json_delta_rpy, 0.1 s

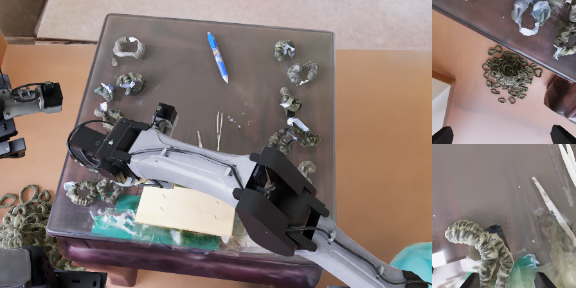R 256 117 36, 45 -18 -88, -28 -96 5, 51. L 253 372 158, 13 0 -99, -91 -39 -12, 92. Camera -88 -7 843, 44 3 -90, 5 -100 0

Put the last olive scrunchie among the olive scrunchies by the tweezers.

{"right": {"position": {"x": 0.8, "y": -0.8, "z": -3.6}}}
